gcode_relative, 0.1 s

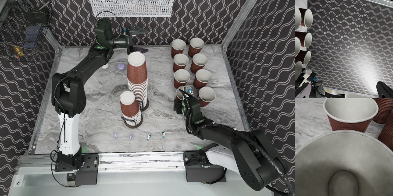R 305 -228 67, 83 3 -56, 5 -100 1, 75. L 494 -33 299, 4 -100 -3, 23 -2 97, 89. Camera -46 -25 830, 43 -1 -90, -2 -100 0

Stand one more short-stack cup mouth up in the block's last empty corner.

T1 G91 G1 X-1.8 Y-1.0 Z-4.4 A-0.6 B0.9 C0.0 S72.8
T2 G91 G1 X0.0 Y0.0 Z0.0 A0.0 B0.0 C0.0 S90.2
